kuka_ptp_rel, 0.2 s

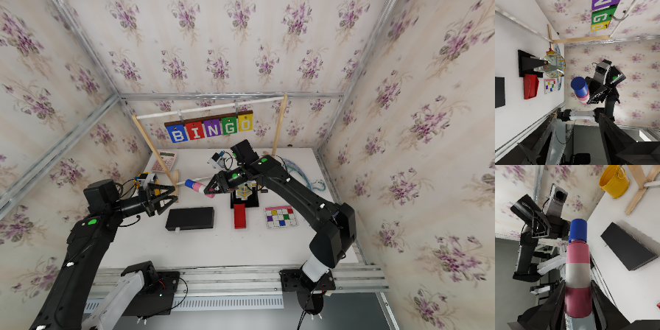R joints 38 99 93 -44 -57 23, 240 66 296, -24 88 -42, 48 -26 -83, 32. L joints 13 49 45 -29 73 -54, 230 193 296, 45 -88 -17, 1 -18 98, 59. Camera -56 -60 791, 64 -2 -77, -2 -100 1

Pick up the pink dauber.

R: PTP_REL {A1 -1.12, A2 -0.16, A3 0.34, A4 -4.10, A5 1.11, A6 -11.44}
R: GRIP(21.4)
L: PTP_REL {A1 -0.41, A2 -0.55, A3 -1.47, A4 2.41, A5 0.41, A6 6.59}
L: GRIP(59.7)
